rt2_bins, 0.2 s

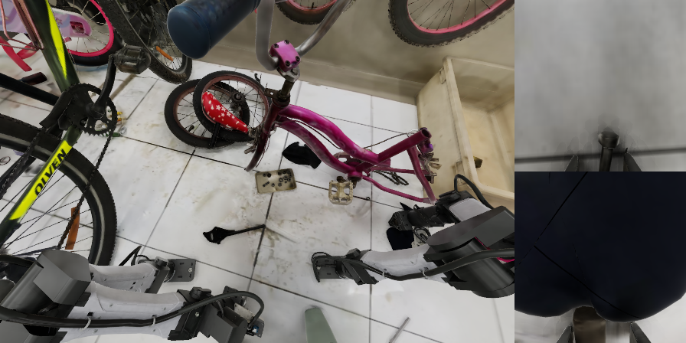R 149 -556 14, 1 2 -100, -9 100 2, 37. L -110 45 15, -18 -41 -89, -94 34 4, 28. Camera 50 -2 715, 42 -2 -91, -2 -100 1

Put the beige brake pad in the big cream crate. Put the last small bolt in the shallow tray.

0 128 128 128 128 128 128 150 127 128 128 129 129 128 176
